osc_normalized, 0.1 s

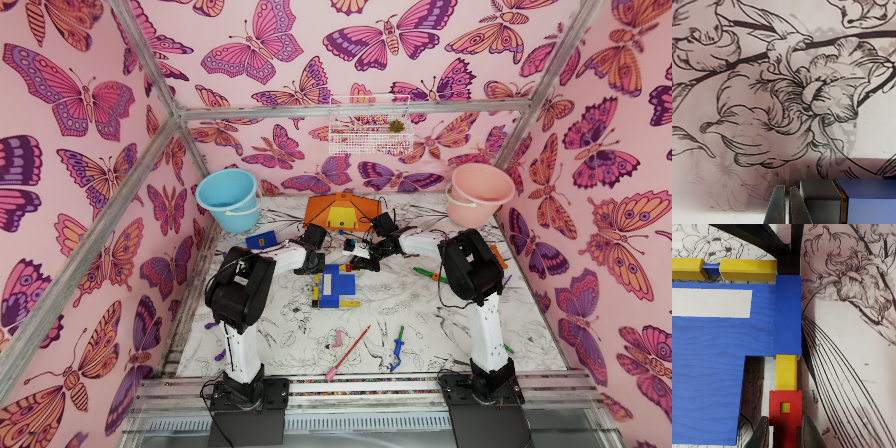R 378 13 32, 0 71 -71, 100 1 1, 17. L 381 157 18, 37 -1 -93, 1 -100 1, 2. Camera -118 65 872, 63 0 -78, -2 -100 -2

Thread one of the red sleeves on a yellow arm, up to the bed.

[0.004, 0.027, 0.001, 0.000, 0.000, 0.000, 0.65, -0.002, -0.002, 0.001, -0.004, 0.001, -0.002, 0.95]
